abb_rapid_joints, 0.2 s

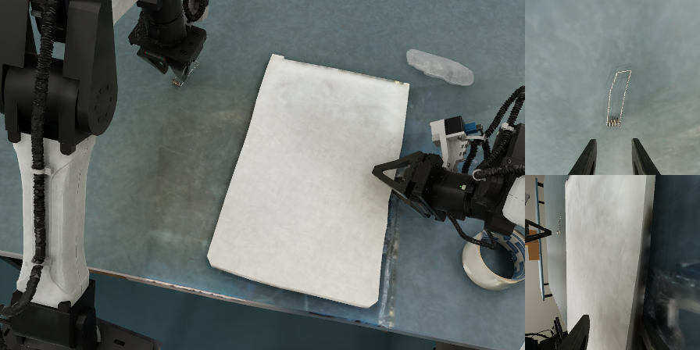R joints -1 114 59 -16 -53 8, 376 -102 35, 21 80 -57, 11 -59 -80, 44. L joints 6 131 107 -66 0 10, 439 280 42, 0 0 -100, -7 -100 0, 32. Camera -2 -2 719, 42 11 -90, 33 -94 4
T_ROB_R: MoveAbsJ [-1.0,114.3,59.1,-15.9,-53.2,8.1], vmax, fine, tool0;
T_ROB_R: g_MoveTo 43.5;
T_ROB_L: MoveAbsJ [6.3,130.6,107.2,-66.3,0.1,10.2], vmax, fine, tool0;
T_ROB_L: g_MoveTo 31.8;

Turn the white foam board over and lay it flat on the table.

T_ROB_R: MoveAbsJ [-4.5,115.3,62.6,-23.7,-53.5,2.6], vmax, fine, tool0;
T_ROB_R: g_MoveTo 44.6;
T_ROB_L: g_MoveTo 31.7;
